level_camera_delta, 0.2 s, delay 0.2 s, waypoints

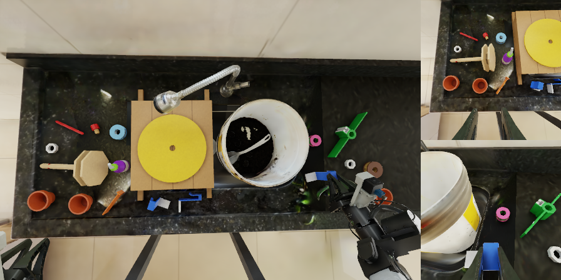R 405 577 -59, -19 53 82, 98 6 19, 18. L -317 430 -173, 0 82 57, 100 0 0, 31. Camera 692, 6 99 8, 100 -6 0

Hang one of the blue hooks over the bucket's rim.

R482392542507491493482 L500501500501501500501
